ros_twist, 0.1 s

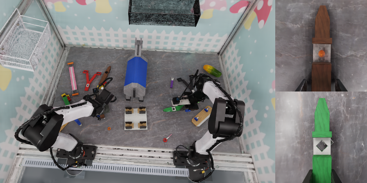R 269 -250 60, -7 42 -90, 97 23 4, 24. L 246 216 19, 39 15 -91, 31 -95 -2, 39. Camera -145 -12 944, 49 2 -87, 6 -100 1

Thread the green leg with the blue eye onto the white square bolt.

right_twist: {linear: {x: -0.028, y: -0.012, z: 0.074}, angular: {x: -0.01, y: 0.03, z: 0.00}}
right_gripper: {position: 0.000}
left_twist: {linear: {x: 0.000, y: 0.000, z: 0.000}, angular: {x: 0.00, y: 0.00, z: 0.00}}
left_gripper: {position: 0.039}
